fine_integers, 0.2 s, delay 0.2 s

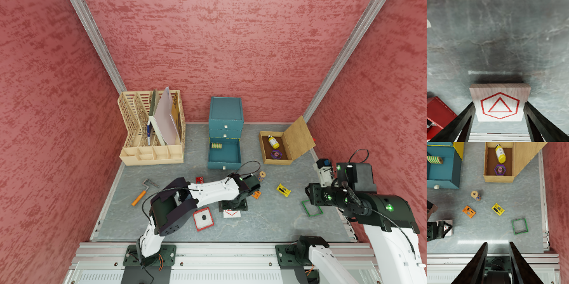R 178 -309 234, 50 0 -87, 1 -100 0, 34. L 181 -32 23, -1 -1 -100, 4 -100 1, 77. Camera -47 59 799, 63 -1 -78, 0 -100 1
17806,-30919,23393,30325,157,8120,3371,18103,-3248,2343,31358,635,-93,7726

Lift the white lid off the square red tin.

17784,-30915,23371,30333,159,8095,3378,17936,-3420,2121,31422,546,16,3671
